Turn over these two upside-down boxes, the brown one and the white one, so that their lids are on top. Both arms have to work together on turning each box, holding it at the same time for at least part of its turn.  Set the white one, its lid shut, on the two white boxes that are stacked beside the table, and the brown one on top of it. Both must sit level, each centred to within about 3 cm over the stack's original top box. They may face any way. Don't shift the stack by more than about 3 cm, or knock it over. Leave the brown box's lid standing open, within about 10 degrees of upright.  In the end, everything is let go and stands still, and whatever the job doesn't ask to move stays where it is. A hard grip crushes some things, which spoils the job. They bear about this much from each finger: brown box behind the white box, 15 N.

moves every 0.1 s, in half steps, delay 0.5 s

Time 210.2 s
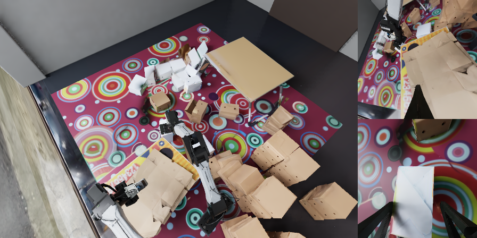C560 R480786401468586540593520531092 L453724296543565563554537425000

R499526501500506486500
R501524499500506486500
R504524498498508484500
R508522500500510483500
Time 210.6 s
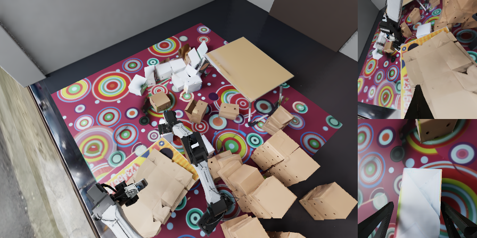C560 R476786401467585540592520533092 L453724296543565563554537425000

R511520505501512482500
R510518498500508486500
R508518500501508484500
R510520501501508484500
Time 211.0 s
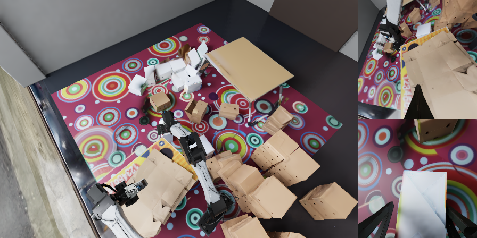C560 R475788402472586542594515532092 L453724296543565563554537425000

R510518501501508484500
R508516497500506489500
R507512496498504493500
R505508494497502494500
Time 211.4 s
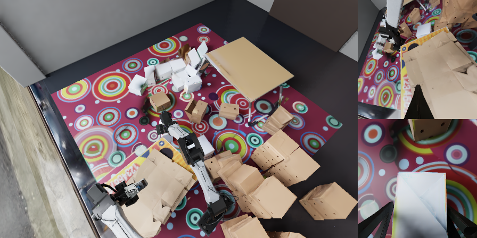C560 R476790403480587544596508528092 L453724296543565563554537425000

R504508493
R503508491
R504510490
R503508491
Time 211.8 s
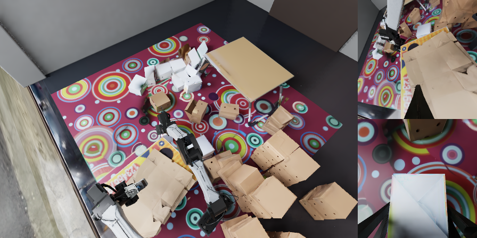C560 R476792404487587547597501525092 L453724296543565563554537425000

R500506494
R501504496
R500502497
hold
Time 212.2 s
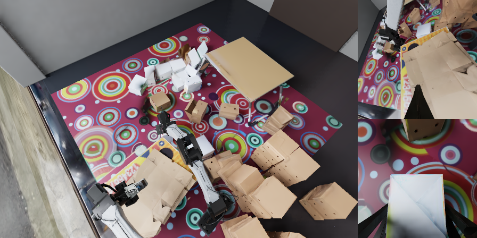C560 R477792405488588547597500524092 L453724296543565563554537425000

hold
R500500500500500500495
R500500500500500500495
R500500500500500500495
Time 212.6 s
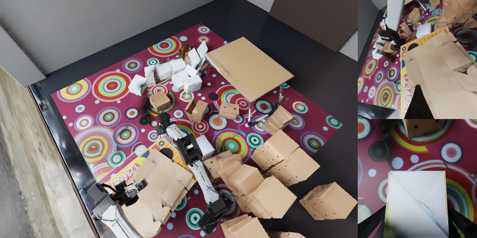C560 R477793404489588546597500524092 L453724296543565563554537425000

R500500500500500500495
R500500500500500500495
R500500500500500500495
R500498500500500500495
R500500500500500500495
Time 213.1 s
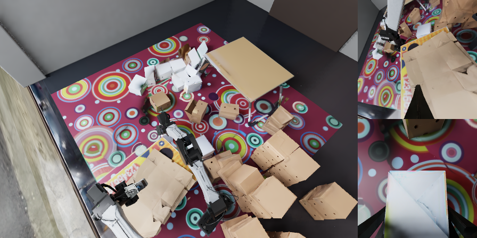C560 R477793404489588545597500524087 L453724296543565563554537425000

R500500500500500500495
R500498500500500500495
R500498500500500500495
R500498500501500501495
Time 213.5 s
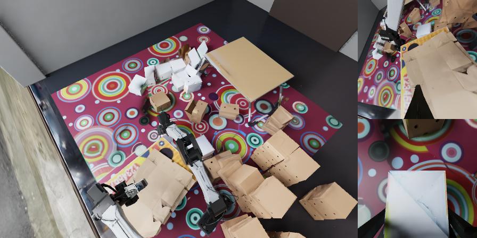C560 R477793404489588545597500524080 L453724296543565563554537425000

R500498500501500501495
R500500500500500500495
R500500500500500500495
R500498500500500500495
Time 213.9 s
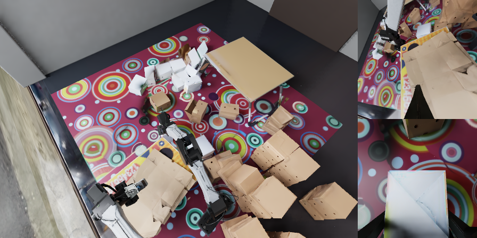C560 R477793404489588545597500524073 L453724296543565563554537425000

R500498500500500500495
R500500500500500500508
hold
hold
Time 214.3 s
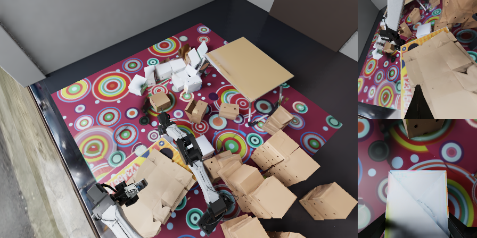C560 R477793403489588545597500524069 L453724296543565563554537425000

hold
hold
hold
hold
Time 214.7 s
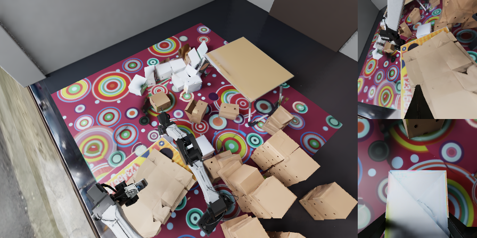C560 R477793403489588545597500524069 L453724296543565563554537425000

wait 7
R500492500
R500484500
R500470500
R499456501
R499456501
R497456506
R496456510
R496456510
R496456510506500503500
R493458513507500504500
R493460513507500504500
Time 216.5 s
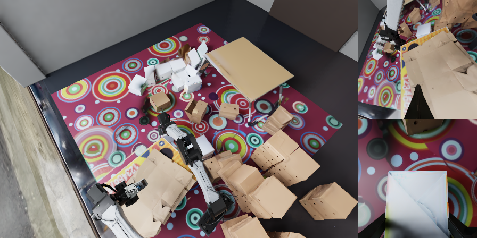C560 R478793402490589544597499524069 L453724296543565563554537425000

R496470510506500503500
R497486506
hold
R501508499
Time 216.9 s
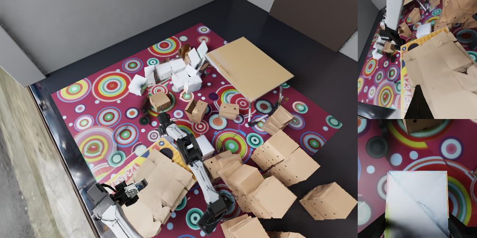C560 R478792402490590543597499524069 L453724296543565563554537425000

R501506499
R501506499
R501506499
R501508499
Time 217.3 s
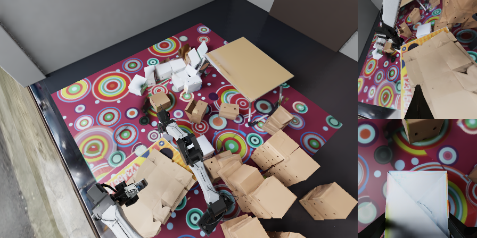C560 R477787404489588546597500524069 L453724296543565563554537425000

R501506499
R501506499
R501506499
R501506499
R506488497 L500502497501494496540
R510468495 L500502497501490493540
R515450495 L503502494503486489532
R518432495 L505496491505484486509
R520422499 L505492491508482486500
R524424498 L507492490507482484500
R527432495 L507492490507482481500
R529440492 L508492491507482481500
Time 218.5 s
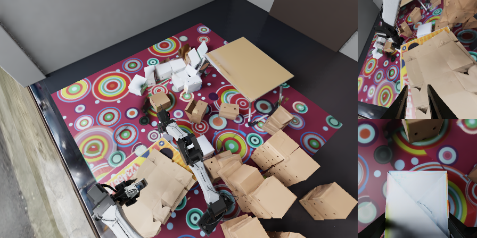C560 R477786403489589545597500524069 L452726297542565564556537426041

R531442493 L507492493507482481500
R532440492 L508492491507482481500
R529436492 L507494490507480481500
R528434491 L507494490507480481500
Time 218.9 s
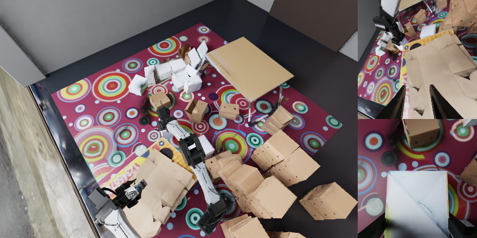C560 R478775403489588546597500524069 L452726296540561569563536431047

R527434489 L508494491505482480500
R527436489 L508494491505482480500
R525436488 L507496490505482480500
R527436487 L508498488504482479500
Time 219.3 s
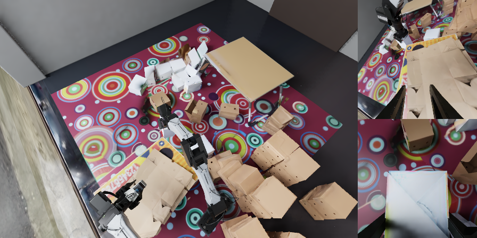C560 R480766401490588546597499523069 L453726295537556574571535439047

R525436485497494503500 L508498488504482479500
R524434487499490504500 L507498490505482480500
R522430488502476504500 L507498490505482480500
R519428488502464504500 L507498490504482479500
